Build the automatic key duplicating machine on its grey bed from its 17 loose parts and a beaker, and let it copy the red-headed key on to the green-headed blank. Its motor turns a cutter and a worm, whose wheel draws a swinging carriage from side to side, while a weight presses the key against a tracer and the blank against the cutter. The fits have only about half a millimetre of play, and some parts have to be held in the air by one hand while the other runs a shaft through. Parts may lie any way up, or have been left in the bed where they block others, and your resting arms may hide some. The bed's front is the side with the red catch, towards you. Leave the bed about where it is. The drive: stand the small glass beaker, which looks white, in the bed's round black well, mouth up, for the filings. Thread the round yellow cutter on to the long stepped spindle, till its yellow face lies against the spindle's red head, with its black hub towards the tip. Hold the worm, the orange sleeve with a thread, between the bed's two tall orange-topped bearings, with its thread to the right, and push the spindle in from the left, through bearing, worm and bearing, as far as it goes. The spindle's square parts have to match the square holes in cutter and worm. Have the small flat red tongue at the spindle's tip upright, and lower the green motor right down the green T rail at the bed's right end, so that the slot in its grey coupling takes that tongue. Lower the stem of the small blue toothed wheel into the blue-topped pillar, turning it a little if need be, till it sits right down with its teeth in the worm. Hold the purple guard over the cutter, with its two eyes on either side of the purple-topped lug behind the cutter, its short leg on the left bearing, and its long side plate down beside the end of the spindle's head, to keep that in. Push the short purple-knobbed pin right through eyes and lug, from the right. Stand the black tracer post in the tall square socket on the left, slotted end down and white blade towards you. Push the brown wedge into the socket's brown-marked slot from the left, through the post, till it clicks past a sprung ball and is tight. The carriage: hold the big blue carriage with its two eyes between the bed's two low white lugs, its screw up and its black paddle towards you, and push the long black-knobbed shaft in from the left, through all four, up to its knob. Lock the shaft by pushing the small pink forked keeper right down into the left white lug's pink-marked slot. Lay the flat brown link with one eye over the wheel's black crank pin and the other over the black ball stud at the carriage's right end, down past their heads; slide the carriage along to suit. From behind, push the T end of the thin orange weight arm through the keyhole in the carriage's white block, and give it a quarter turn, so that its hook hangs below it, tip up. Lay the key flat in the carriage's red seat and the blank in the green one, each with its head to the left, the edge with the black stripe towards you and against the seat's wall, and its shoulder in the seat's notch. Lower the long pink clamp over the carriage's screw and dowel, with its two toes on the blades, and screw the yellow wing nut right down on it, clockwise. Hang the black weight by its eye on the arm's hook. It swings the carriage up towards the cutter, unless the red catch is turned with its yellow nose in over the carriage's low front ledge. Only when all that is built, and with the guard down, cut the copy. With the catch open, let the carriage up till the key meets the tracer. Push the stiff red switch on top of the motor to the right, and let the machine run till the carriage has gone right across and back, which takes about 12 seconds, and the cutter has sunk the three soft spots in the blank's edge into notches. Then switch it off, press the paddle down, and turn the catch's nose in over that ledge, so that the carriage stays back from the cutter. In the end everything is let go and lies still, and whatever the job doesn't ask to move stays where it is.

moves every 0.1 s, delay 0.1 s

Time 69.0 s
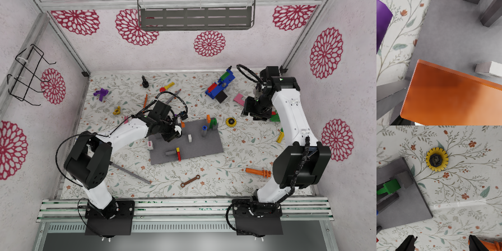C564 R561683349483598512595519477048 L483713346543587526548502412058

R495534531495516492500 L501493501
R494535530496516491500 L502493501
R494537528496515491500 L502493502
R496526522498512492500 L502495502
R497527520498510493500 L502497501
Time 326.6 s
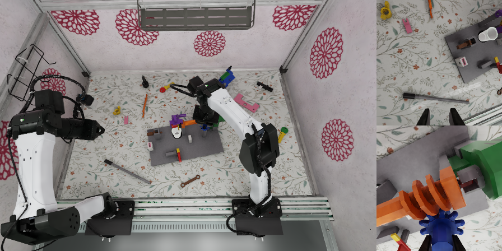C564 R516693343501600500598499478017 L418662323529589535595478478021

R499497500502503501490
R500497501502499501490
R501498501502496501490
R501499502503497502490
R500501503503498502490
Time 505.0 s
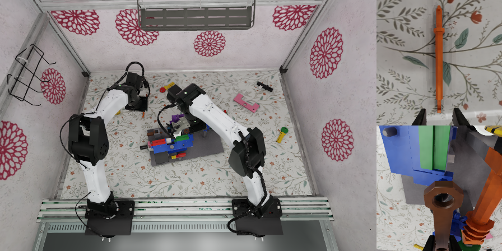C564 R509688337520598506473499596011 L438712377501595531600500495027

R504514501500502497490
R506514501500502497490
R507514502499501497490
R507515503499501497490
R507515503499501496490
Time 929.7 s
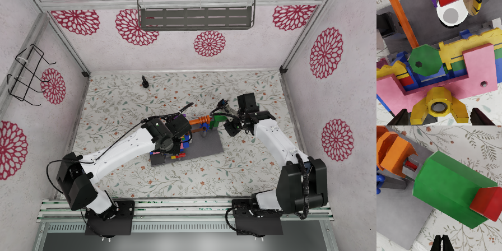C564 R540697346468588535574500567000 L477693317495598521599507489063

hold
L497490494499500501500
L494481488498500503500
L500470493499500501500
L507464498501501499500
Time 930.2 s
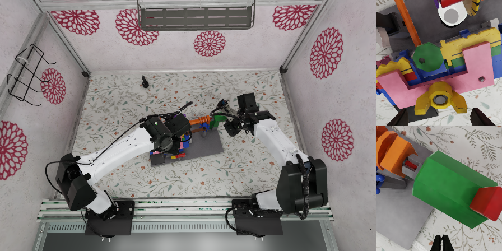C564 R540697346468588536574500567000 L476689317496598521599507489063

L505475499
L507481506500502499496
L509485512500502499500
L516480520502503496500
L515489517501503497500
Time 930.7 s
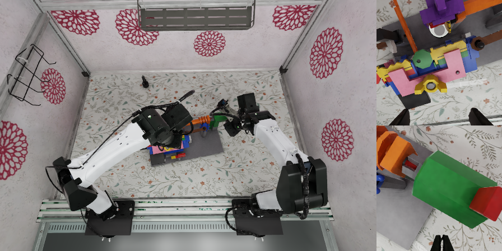C564 R540697346468588536574500567000 L481674319503596527599500488060

L511495522500503498492
L510496528500504497492
L513492537502504495500
L511495530502504496500
L510499532503505497493
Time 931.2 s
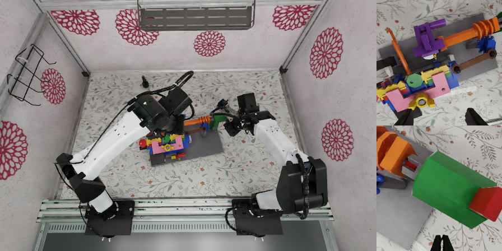C564 R540697346468588536574500567000 L485665330512594532599492487053

L508502537503506497493
L508501547505505495500
L508503540504505496500
L506504540505505496493
L505504542506506496493
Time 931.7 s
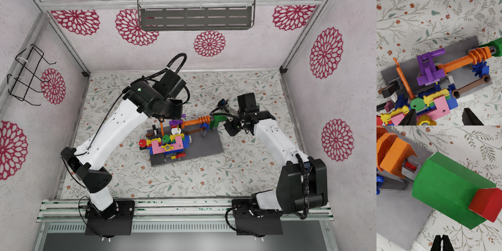C564 R540697346468588536574499567000 L485661342517591537598488484045

L502504550507506496500
L503506542506505497500
L502508542506505497493
L500509542507506497493
L497508550508506496500
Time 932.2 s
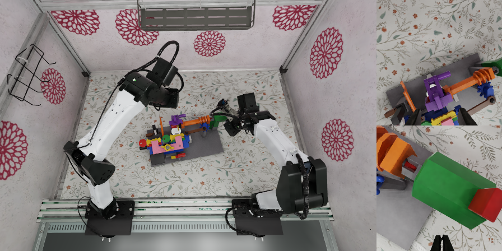C564 R540697346468588536574499567000 L482661355521588542597486481036

L498507543507504497500
L498508543507505498493
L497509543508506498493
L492510549509506498500
L494510541507504498500
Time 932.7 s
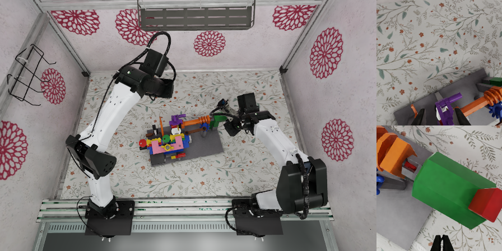C564 R540697346468588536574499567000 L477662368523585548597486479028

L492511542508504499500
L492511542509505499500
L488512547510506498500
L491512540508505498500
L488515540508505499500
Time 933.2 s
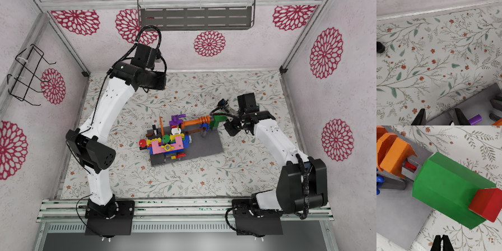C564 R540697346468588536574499567000 L469664381523581554597488477028

L488517540508505500500
L484520544509505500500
L488520537507504500500
L485522537507504501500
L484523536508505501500
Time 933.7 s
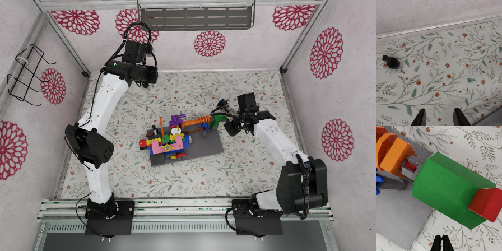C564 R540697346468588536574499567000 L460666392523577559597490476028

L481526540509506502500
L484524534507505501500
L483526534507504501500
L483526533508505501500
L479529536509505502500
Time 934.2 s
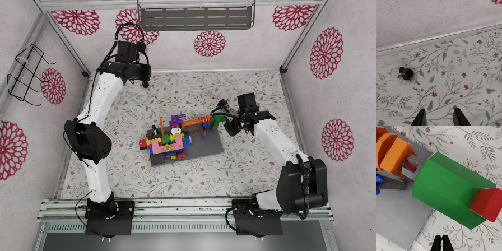C564 R540697346468588536574499567000 L451671400522574564596494474028

L483526531507504501500
L482529531507503502500
L483531530508504502500
L479536531508504502500
L483531526507504501500
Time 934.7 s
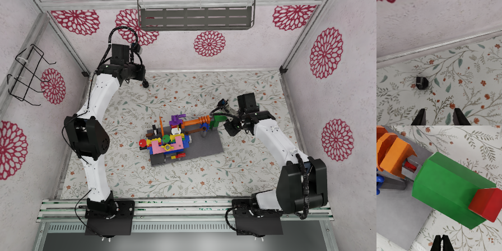C564 R540697346468588536574499567000 L442678408520571568596499473028

L485533523506503501500
L491532519505503500500
L494532517505503500500
L494533516504503500500
L494529514503503500500
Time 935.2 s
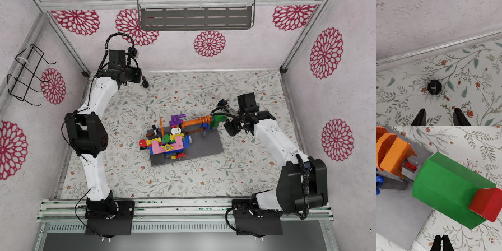C564 R540697346468588536574499567000 L436687412518570569597501474028

L496525512503503500500
L499523510502503500500
L500524508502503499500
L500525507
L500526506501503499500
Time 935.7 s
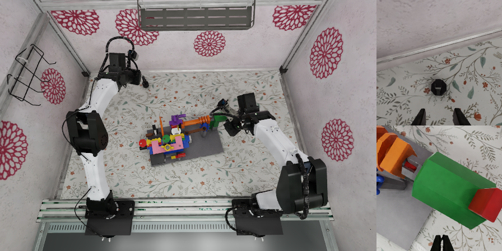C564 R540697346468588536574499567000 L434691414518570570596502474028

L500525507500502500500
L499523508
L499521507
L500518507
L500516507502502499500
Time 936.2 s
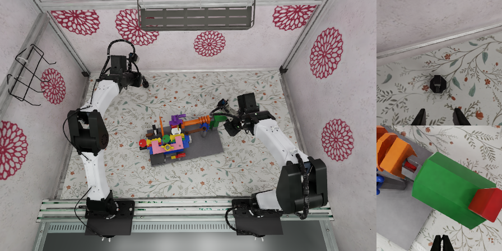C564 R540697346468588536574499567000 L434695413518571568596501474028

L499516507502502499500
L499516507
L499516507
L500514506
L501509504
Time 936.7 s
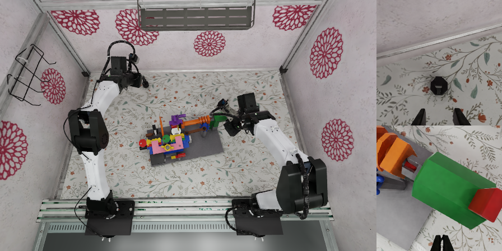C564 R540697346468588536574499567000 L434698414518570569596501473028

L502501503
L502496502
L501496502
L500497500
L500498499
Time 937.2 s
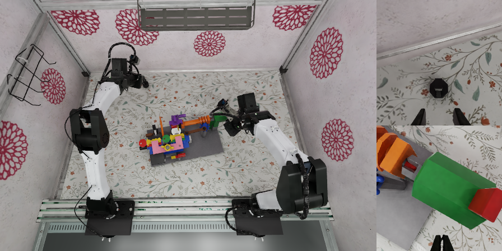C564 R540697346468588536574499567000 L434699415520569569596501472028

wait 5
L501507505498501500500
L502513509497502500500
L503514510497502500500
L505516510497502500500
L506513509
L506507509
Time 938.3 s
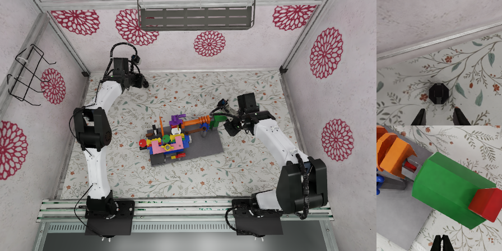C564 R540697346468588536574499567000 L435703418521571568596500471028

L506507507
L505508506
L504509506
L504510507
L505510506
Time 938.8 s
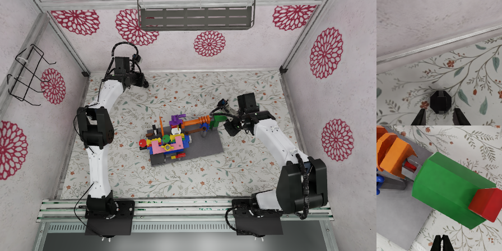C564 R540697346468588536574499567000 L435705421521570568596500471028

L505509507
L505507505
L503505503
L503504501
L503503501
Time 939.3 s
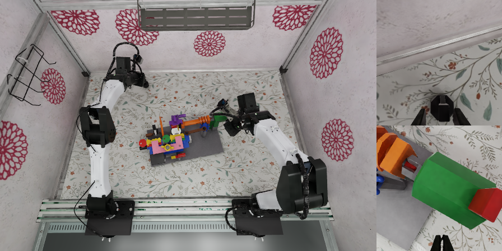C564 R540697346468588536574499567000 L435707423521571568596500471028

L503502501
L503502501
L503503500
L503503500
L503503499
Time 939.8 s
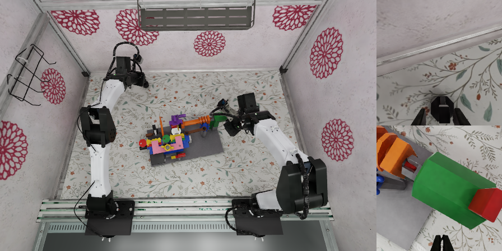C564 R540697346468588536574499567000 L435707424521571567596500471028

L503501500
L502500500
L502499500
hold
hold
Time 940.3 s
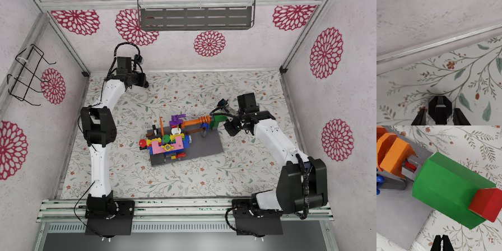C564 R540697346468588536574499567000 L436708423521571567595500470028

L499499500501500500471
L500499500501500500471
L500499500501500500490
L499499501501500500491
L499499500501500500491
L499499500501500500491
hold
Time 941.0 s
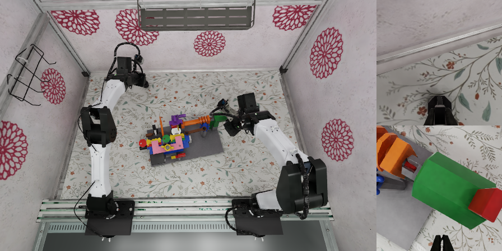C564 R540697346468588536574499567000 L436708423521571567595500470010

hold
hold
L499500498
L499500498
L499500498
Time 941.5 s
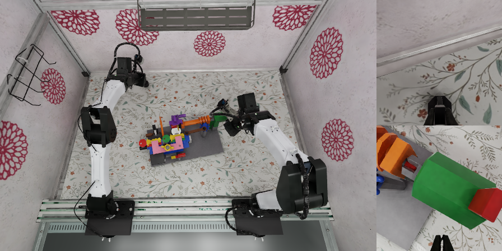C564 R540697346468588536574499567000 L436708424521570568595500470010

L499500498
L499500498
L499500498
L499500498
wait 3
R502493490496502502500 L500493495497501501491
R504486479493505503500 L501486492495503501491
R495473485491509509500 L510473487497510503491
R487463495492513514500 L520460485501516504491
R479464505491516517500 L528454481504522504491
R476473505487517518500 L535448478506526504491
